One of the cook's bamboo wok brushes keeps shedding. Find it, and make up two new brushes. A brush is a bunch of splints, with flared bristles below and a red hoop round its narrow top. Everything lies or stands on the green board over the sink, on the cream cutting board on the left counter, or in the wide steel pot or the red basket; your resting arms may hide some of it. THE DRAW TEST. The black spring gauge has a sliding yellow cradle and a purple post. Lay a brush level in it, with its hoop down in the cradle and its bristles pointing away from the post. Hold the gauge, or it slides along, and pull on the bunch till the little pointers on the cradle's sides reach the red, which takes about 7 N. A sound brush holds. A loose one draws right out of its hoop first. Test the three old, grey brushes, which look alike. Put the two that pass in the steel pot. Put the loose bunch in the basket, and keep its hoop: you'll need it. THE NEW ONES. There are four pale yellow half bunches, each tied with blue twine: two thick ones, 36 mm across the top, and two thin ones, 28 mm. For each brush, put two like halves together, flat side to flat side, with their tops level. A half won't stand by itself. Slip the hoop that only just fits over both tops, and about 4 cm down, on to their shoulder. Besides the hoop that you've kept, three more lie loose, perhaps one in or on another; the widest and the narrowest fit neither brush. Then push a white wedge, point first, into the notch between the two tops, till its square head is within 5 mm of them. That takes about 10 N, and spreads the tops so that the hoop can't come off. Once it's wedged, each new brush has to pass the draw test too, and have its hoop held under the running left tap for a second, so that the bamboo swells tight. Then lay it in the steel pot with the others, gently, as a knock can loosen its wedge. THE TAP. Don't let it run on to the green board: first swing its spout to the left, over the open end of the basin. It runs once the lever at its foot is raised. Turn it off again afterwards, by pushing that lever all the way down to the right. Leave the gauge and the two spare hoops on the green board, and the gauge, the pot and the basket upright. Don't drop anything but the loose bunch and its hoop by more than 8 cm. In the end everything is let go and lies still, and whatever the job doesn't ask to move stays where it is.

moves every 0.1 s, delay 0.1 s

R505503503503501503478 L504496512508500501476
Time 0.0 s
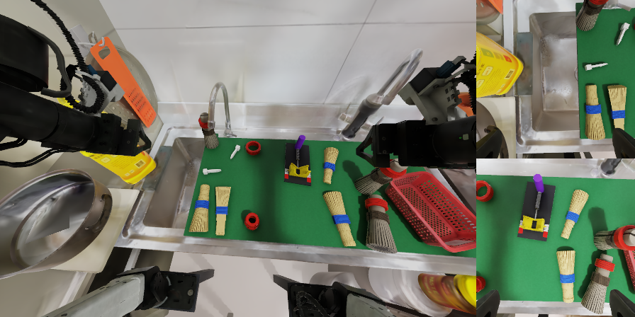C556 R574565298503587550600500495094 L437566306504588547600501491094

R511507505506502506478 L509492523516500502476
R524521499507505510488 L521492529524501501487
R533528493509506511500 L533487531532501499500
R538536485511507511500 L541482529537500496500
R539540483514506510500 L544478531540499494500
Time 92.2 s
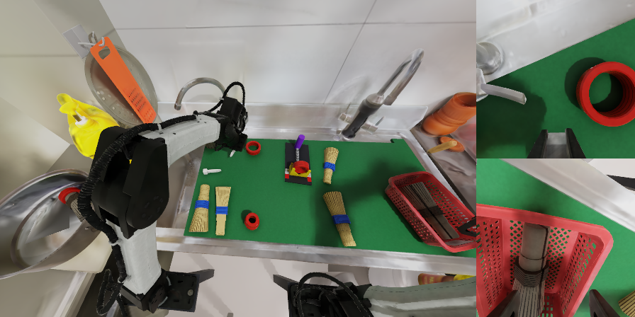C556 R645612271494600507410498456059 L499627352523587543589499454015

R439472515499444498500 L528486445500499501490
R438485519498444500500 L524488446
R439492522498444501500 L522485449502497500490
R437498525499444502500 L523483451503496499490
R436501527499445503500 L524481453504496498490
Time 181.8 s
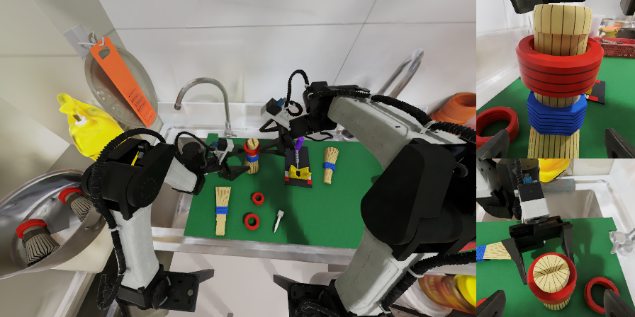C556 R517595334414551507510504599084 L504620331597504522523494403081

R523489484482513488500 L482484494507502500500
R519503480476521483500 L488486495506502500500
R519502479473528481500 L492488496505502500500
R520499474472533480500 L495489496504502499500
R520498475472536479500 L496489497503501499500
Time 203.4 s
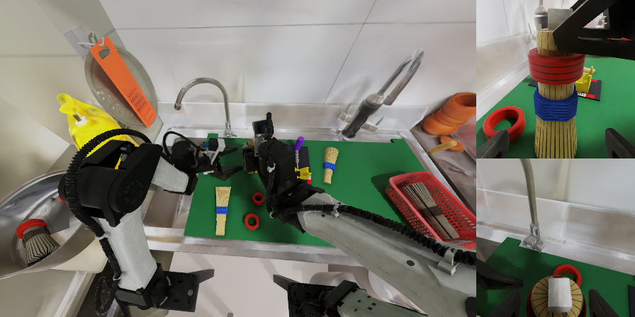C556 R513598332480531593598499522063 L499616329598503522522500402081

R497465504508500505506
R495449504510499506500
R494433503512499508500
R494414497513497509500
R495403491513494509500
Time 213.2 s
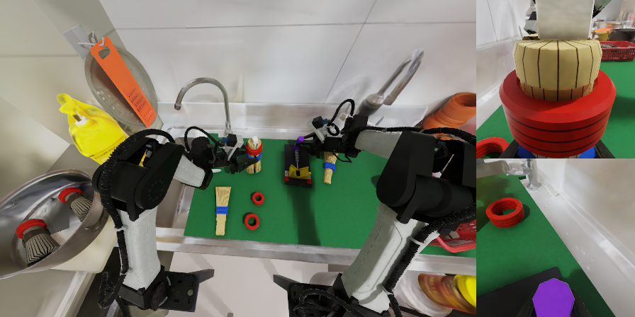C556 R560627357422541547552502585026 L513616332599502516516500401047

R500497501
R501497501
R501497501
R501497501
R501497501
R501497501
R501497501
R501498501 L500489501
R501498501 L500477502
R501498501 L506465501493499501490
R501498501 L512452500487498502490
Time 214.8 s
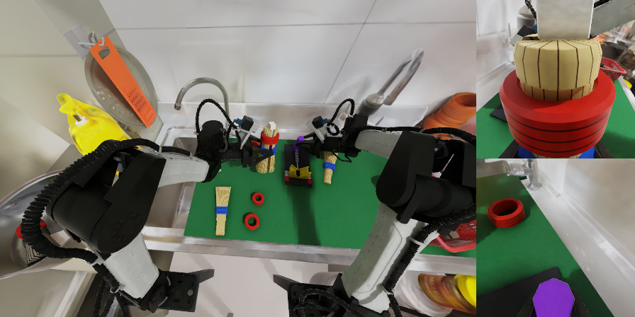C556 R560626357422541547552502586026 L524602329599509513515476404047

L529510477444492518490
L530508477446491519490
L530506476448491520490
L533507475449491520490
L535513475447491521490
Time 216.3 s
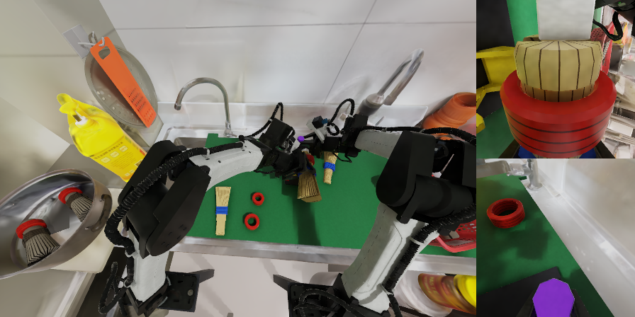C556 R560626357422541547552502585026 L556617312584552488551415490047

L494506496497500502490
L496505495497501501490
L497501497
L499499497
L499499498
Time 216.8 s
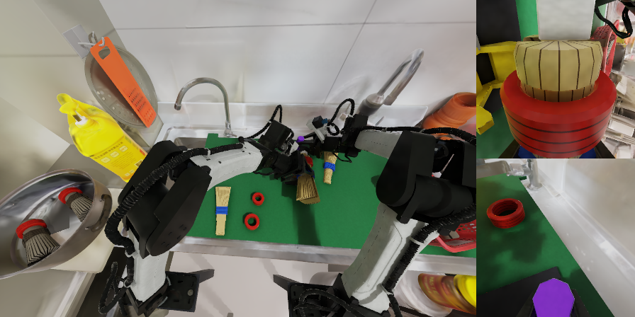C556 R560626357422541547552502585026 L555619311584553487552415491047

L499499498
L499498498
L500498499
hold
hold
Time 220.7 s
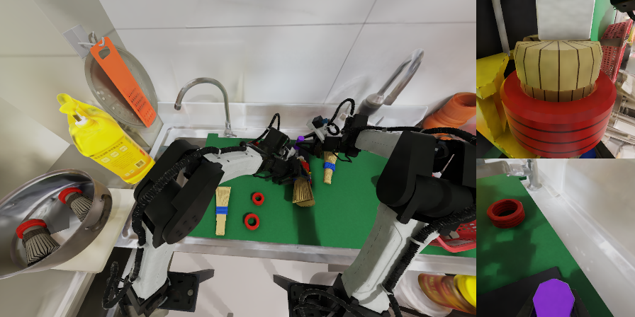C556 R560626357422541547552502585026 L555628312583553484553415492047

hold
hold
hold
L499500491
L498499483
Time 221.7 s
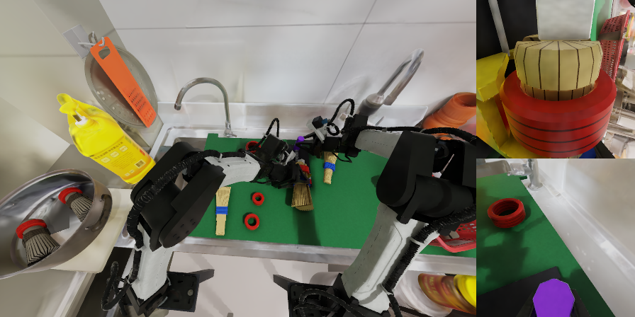C556 R560626356422542546552502586026 L555629308585550485548413488047

R500499502 L493503453485507507490
R501498503 L493505450484508508490
R501498503 L492505446483508508490
R501498503 L492506444482509508490
R501498503 L492506444482509508490
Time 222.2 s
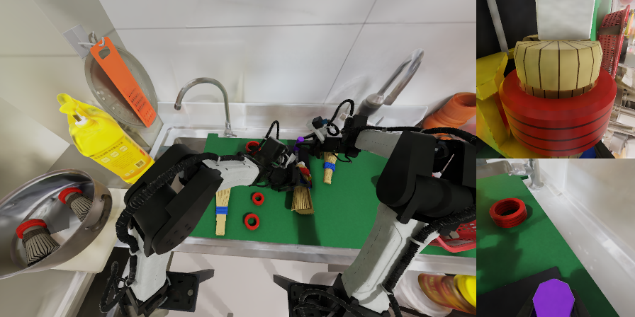C556 R559626356421542546552504586026 L554629306585550485548413488047

R501498503 L493506445482509508490
R501498503 L493507444482510508490
R501498503 L492507442481510509490
R501498503 L492507440481511509490
R501498503 L492507440481511509490
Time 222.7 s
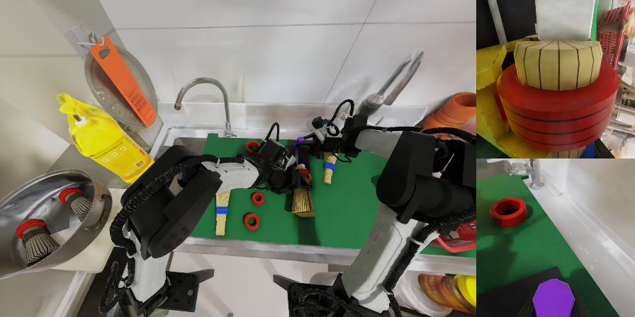C556 R559626356421542545551504586026 L554629304585549484548413489047

R501498504 L492507442481511509490
R501498504 L492508443481511509490
R502498504 L492508443481511509490
R502498504 L493508443481511509490
R502498504 L493508443481511509490
R502498504 L493508443481511508490
R501498504 L492508443481511508490
R501498504 L492508443481511509490
R502498504 L492507443481511509490
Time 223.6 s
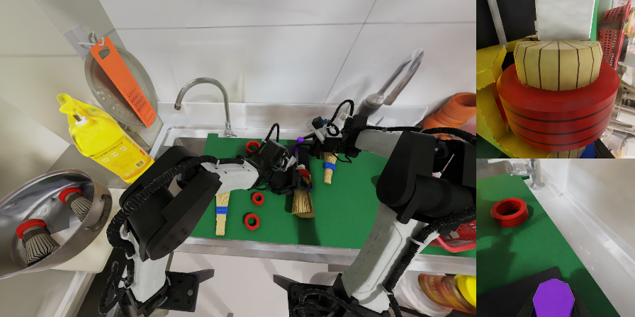C556 R559626355421542545551504586026 L554629303585550484548413489047

R502498504 L492507443480511509490
R502498504 L494505458484509508490
R501498504 L496503473487506507490
R502498504 L497502480488505507490
R502499504 L498501490490503506490
R503499505502501498490 L499501496492502505490
R502499505503501497490 L499502500494502504490
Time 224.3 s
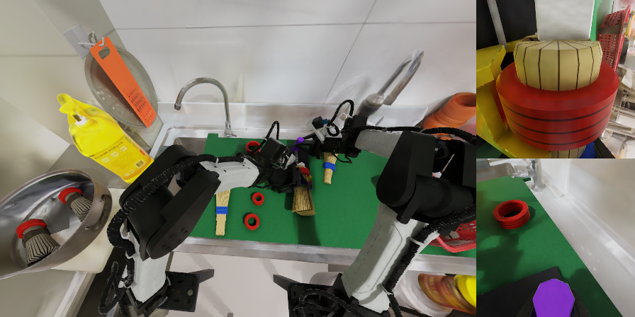C556 R559626355421541545551505586026 L554628305585550485549414490047

R503499505503501497490 L499502502495501504490
R503499505503501497490 L499501501495501504490
R503500504502501498490 L499501501495501504490
R502501503 L499500502495501504490
R502502502 L499500503496501504490
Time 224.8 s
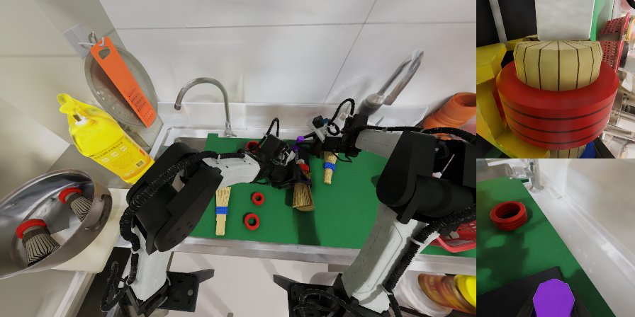C556 R559625356421540546551503586026 L555629309585551486550414489047

R501502500 L499499503496501503490
R501502499 L499498503496501503490
R500502499 L500497504497500503490
R499501498 L500496504497500502490
R498501497 L499495503497500502490
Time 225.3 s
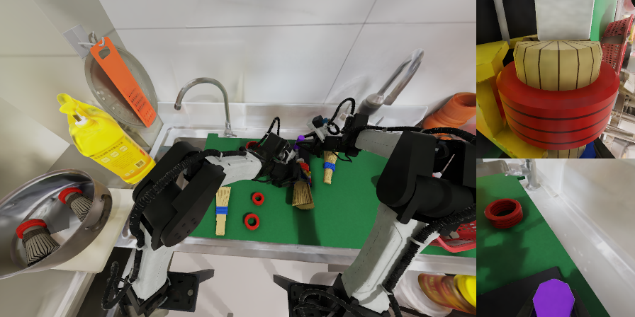C556 R560626357422542547552500585026 L555629310584552486551415489047

R498501497 L499495503497500501490
R498501497 L500495503497500501490
R499501497 L499495503
R499501497 L500495503
R498501497 L499496502
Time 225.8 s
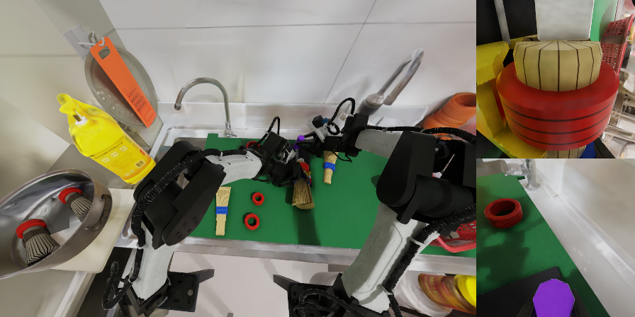C556 R560626357422542547552500585026 L555629310584552485551415490047

R498501497 L500497501
R498501497 L500498500
R499501498
R499500498
R499500498
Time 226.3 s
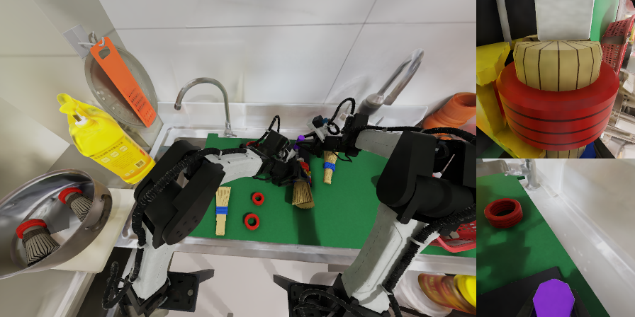C556 R560626357422542547552500585026 L555629311583553484552415492047

hold
hold
hold
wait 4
R499500500500500500535
R499500500500500500535
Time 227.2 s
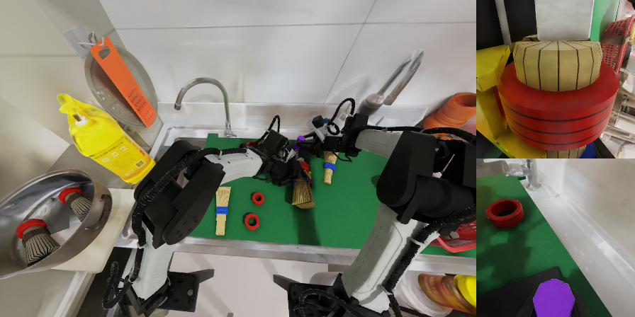C556 R560626357422541547552501585028 L555629311583553484552415492047

R500501500500500500529
R501505500
R501509500
R501509500
R502509500
R506502496498501498500 L500492501
R511494493496501499500 L500485500
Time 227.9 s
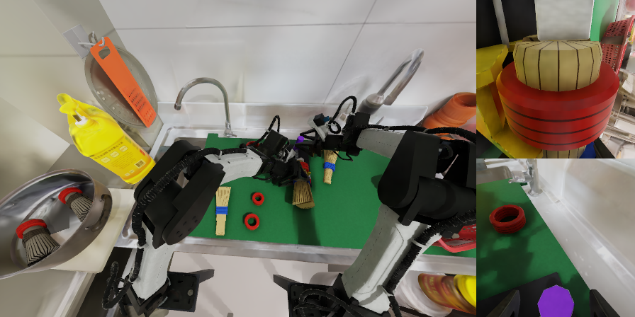C556 R559623357421540547552501586060 L555629311583553484552415492047

R514481495500502497500 L500476500
R518467499505502495500 L499469499
R510457508509506492500 L488460497503497503490
R499452515511509490500 L476452495506494505490
R487453516510513493500 L453449492513488509490
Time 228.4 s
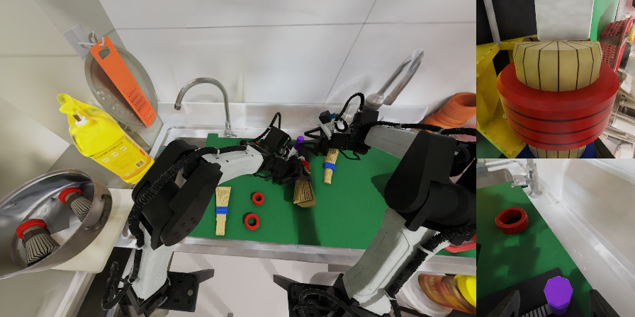C556 R562617355423541549555502584060 L555624311583554484554416494047

R478459517508516496500 L433456489517483512490
R471464518506519500500 L415476490518477517490
R471454523509523501500 L409491496519474520490
R468450524510527504500 L405500509518470522490
R466457524508531509500 L403503518517467522490
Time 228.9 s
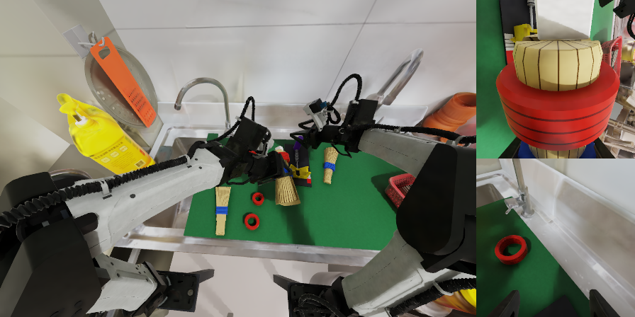C556 R550605356433542561567500574060 L530607306576564513565424492047

R461474522503534514500 L402501527515464521490
R458484521500537518500 L402499529514462520490
R458493517497540521500 L402497529511460519490
R461496515495542523500 L402495527510459517490
R466498513494544524500 L402494527509458515490
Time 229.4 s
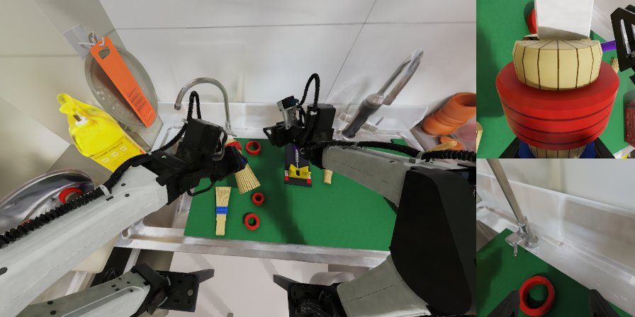C556 R527606356449541576586517548060 L496603316549571552578438512047

R470500513493545525500 L403493526509458513490
R472507514492545525500 L414495531509462510490
R473514516491545524500 L426497535510466508490
R471520518491545522500 L444510548508473505490
R470524514490545521500 L457522562507479503490
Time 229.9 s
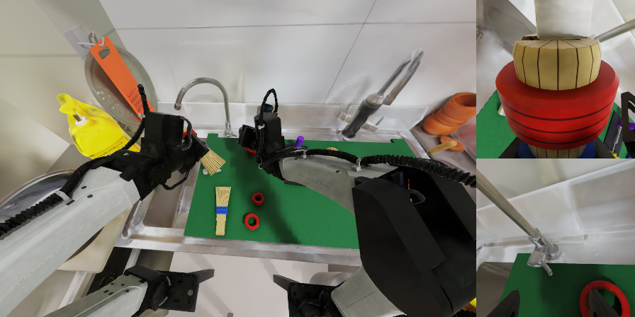C556 R509609355469544584590543510060 L468600326516569571573443539047

R474525510492540517500 L464527566505485502490
R479526508495536514500 L466517567507489502490
R493525513497526508500 L471500556509493503490
R502523519499518504500 L476492545508496503490
R508516517500512501500 L486489528507499504490
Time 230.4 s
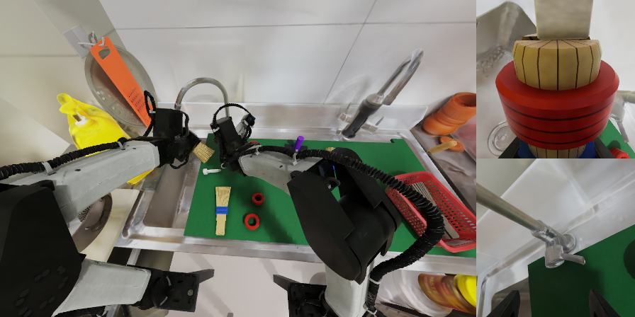C556 R492617357490551585576560473060 L453616346500573568564448556047

R508509513502509500500 L493490516506500504490
R509505511503508499500 L497492509505500504490
R509503511504507498500 L497493508504500503490
R509504511504507498500 L497493508504500503490
R509503511504507498500 L497493508505500503490
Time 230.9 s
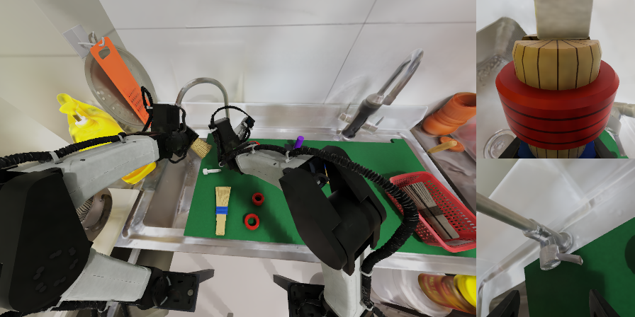C556 R491620358492554584572561468060 L451615351499572569564447556047

R508503509503506498500 L497493507504499503490
R506499508503504499500 L497495505503499503490
R503495506503503500500 L496497503502499502490
R501494504503501501500 L497498502
R499496502 L498499501
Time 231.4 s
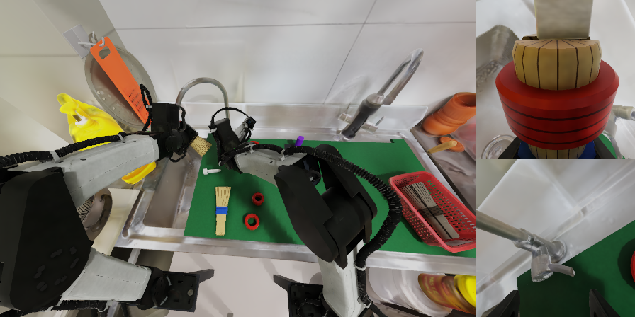C556 R494622360499552585572560465060 L450614353499569572565446553047

L498500500
R499502499
R500503498
R500503498
R500503498
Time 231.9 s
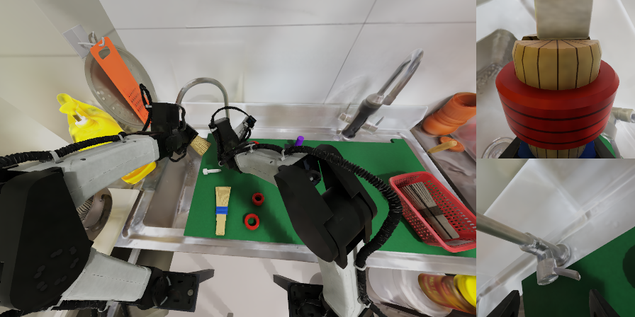C556 R494621361498550586571561466060 L450613353498569572566446553047

R500503498
R500503498
R500503498
R500503498
R500503498
R500503498
R500503498
R500502499
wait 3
R500504506500500500512
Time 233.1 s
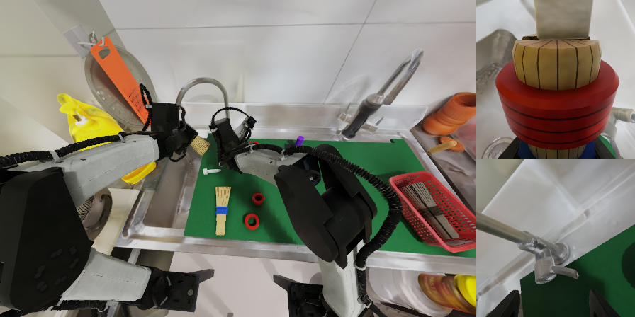C556 R494621361498551586572561466060 L450613353498569572566446553047

R500507512500500500512
R499510517500500500507
R497508521
R495500520
R494495518503500501500
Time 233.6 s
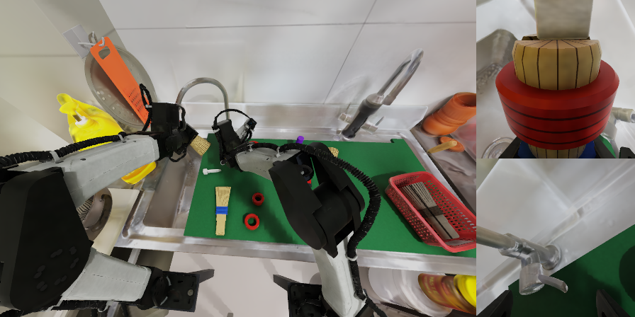C556 R495627364499553585571560463072 L450613353498569572566446553047

R490487515503499501500
R486481513
R486480510
R486483506
R487489502
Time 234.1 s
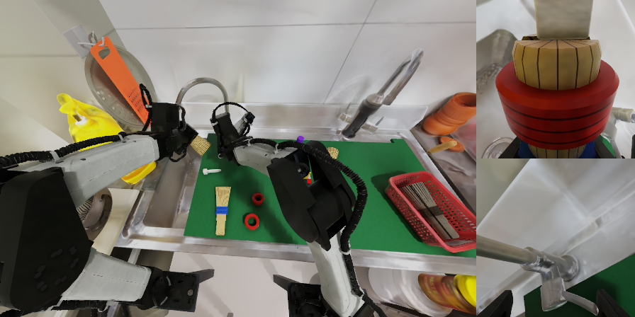C556 R493622369498550586570563465072 L450613353498569572566446553047

R487488503
R487488502
R487488502
R488488502503500501500
R488488502503500501500
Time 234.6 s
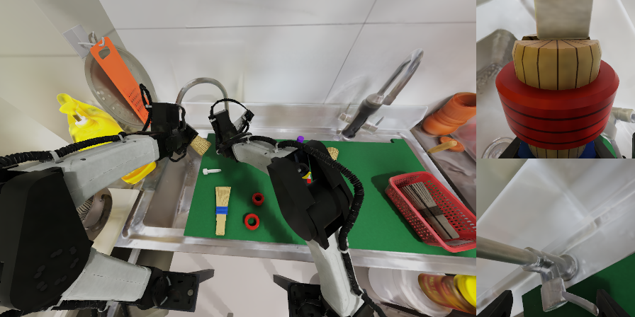C556 R492622369499553585571560463072 L450613353498569572566446553047

R488488502503500501500
R487488502503500501500
R488488502503500501500
R489490502503499502500
R490492501503498502500
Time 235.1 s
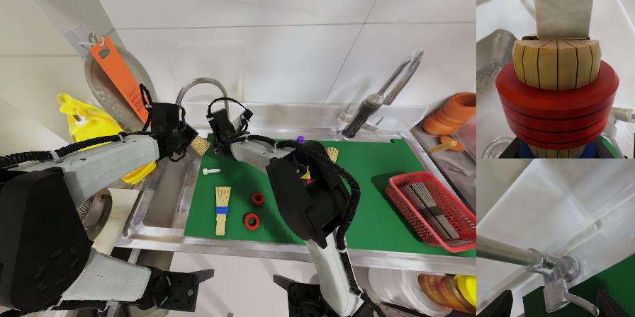C556 R492621369501553585572559462072 L450613353498569572566446553047

R493496500502498502500
R495499500
R497500500
hold
R501502500
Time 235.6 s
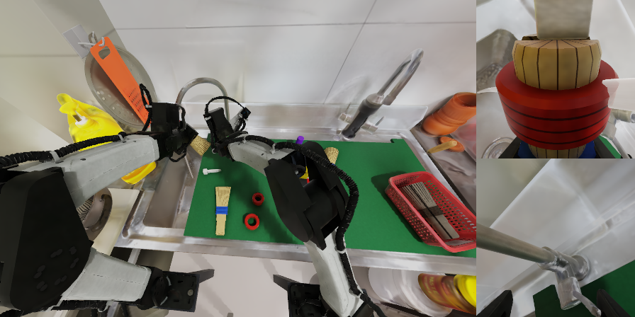C556 R489619370500550587571561465072 L450613353498569572566446553047

R502503500
R503503500
R503503499
R503504499
R503504499
R503503499
R503503499
R503503499
R503503499
R503503499
R503503499
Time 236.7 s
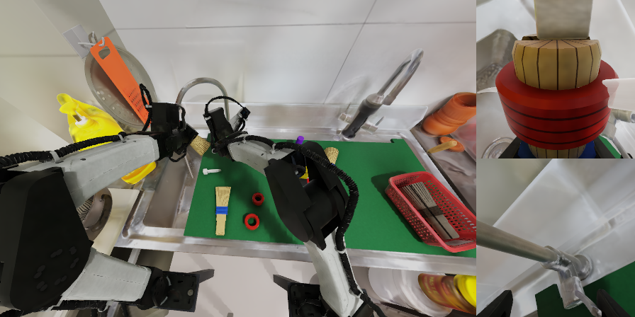C556 R489618370498550587571562466072 L450613353498569572566446553047

R503503499
R503502500
R503501500
R503500500
R503500500
R503501500
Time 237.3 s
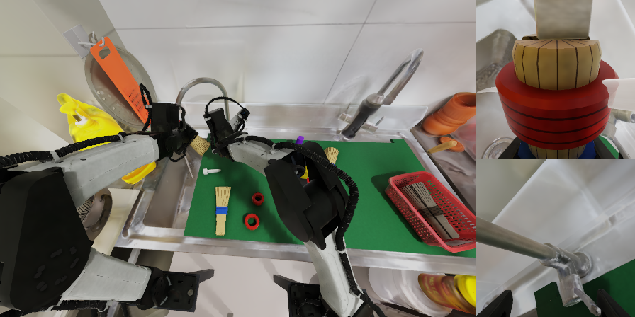C556 R488619370497550586571562466072 L450613353498569572566446553047

R502500500
hold
hold
hold
R502500500
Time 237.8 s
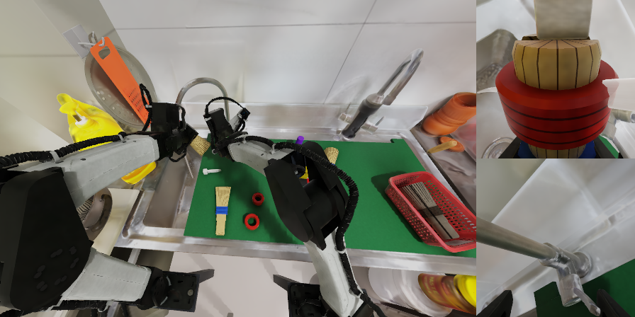C556 R488619370497551586571562466072 L450613353498569572566446553047

hold
hold
hold
hold
hold
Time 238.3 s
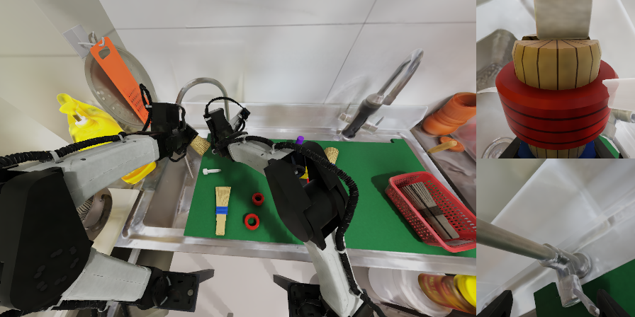C556 R489619370498550586571562466072 L450613353498569572565446553047

L505498489
R500501500 L510495478
L509488463496499498490
L504478451494498496490
L492464443489495493490
L481461435483493491490
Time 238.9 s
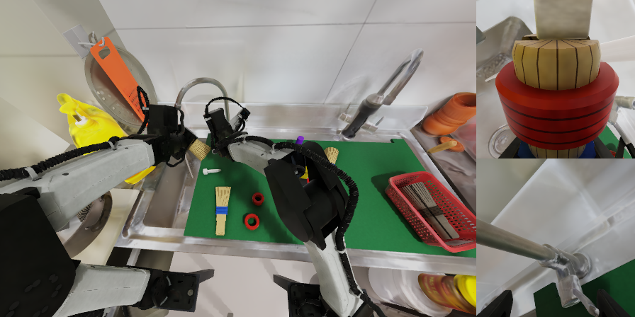C556 R489619370498550586571561466072 L451610345498572570563447556047

L476465424476492488490
R500501501 L473464417473490487490
R501498496 L477464408473489486490
R501496492 L482466401472490485490
R501491485 L477466402473489486490
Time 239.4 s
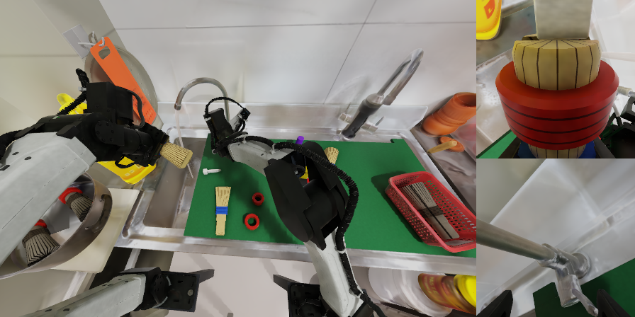C556 R489620369499551586571561465072 L439593322500585553547453575047

R502482481 L472465406475488487490
R499469481503499498500 L458468423481489491490
R496456482505498496500 L450472437486492495490
R494454491506495490500 L439481456491497500490
R497462497505492483500 L433490473493501504490
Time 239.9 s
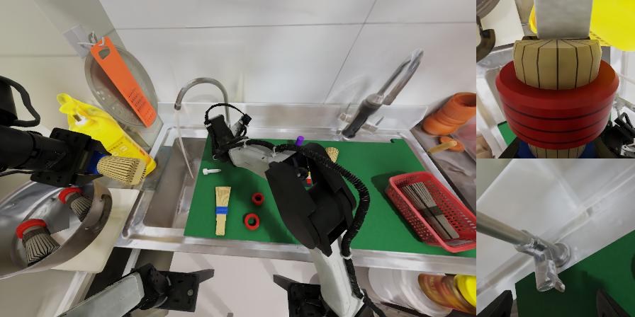C556 R491622364502554584575555463072 L416576297496592539521463590047

R500471502504491479500 L432501478493505505490
R500472506504490477500 L432504477493507506490
R498470510504490476500 L434510471491509505490
R497473512504489474500 L435514468488510504490
R498479512503489471500 L441529467483514501490
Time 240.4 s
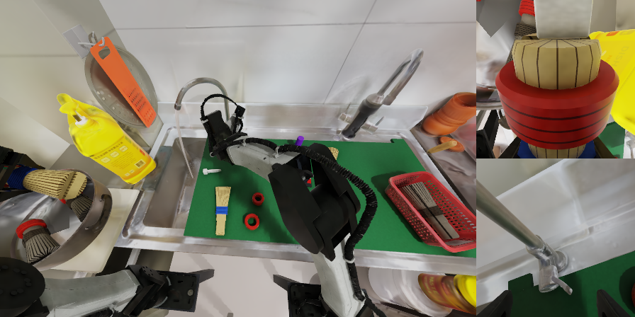C556 R492616364506551586589536472072 L381577287486594532518471594047

R500489511501488468500 L445541467479518498490
R500496512500488465500 L455557474476523493490
R499496513499487463500 L461566481474526491490
R498497516500488467500 L473564490479524492490
R498498517501488470500 L481557494485521495490
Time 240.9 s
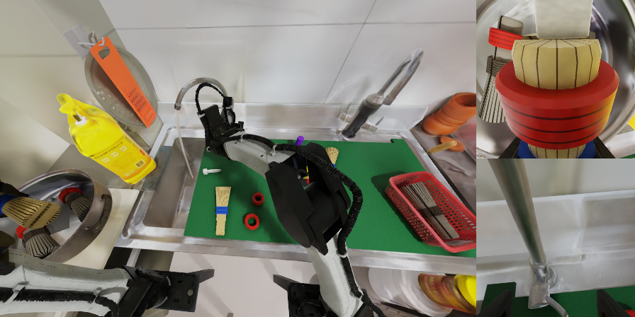C556 R492612369512547588599501486072 L357597280495599512534491594047

R499507516500491479500 L497542493491514495490
R499514515500494487500 L511536491493510494490
R498508513502497494500 L515527491494506493490
R499498511503498498500 L514517492495504494490
R499489511505499501500 L509506494496503497490
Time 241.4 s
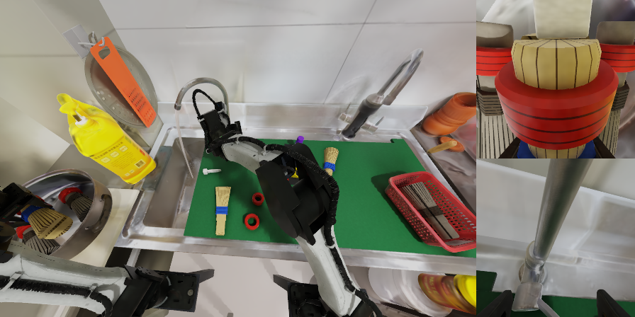C556 R491618371514548587597477496072 L355612279502600504545496589047

R498485511505500502500 L509505494496503497490
R498485510505500502500 L510505494496503496490
R498486510505500502500 L511505494496503496490
R500491507504500502500 L511504494496502496490
R500496505 L510503495497501496490
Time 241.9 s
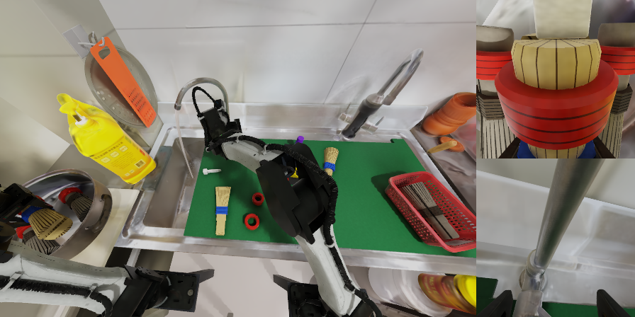C556 R491617373514546588597477497072 L354613278501600503547497588047

R500499503 L507500496498501497490
L507499497498500497490
R499501500 L506499497
L505499498
L502499499
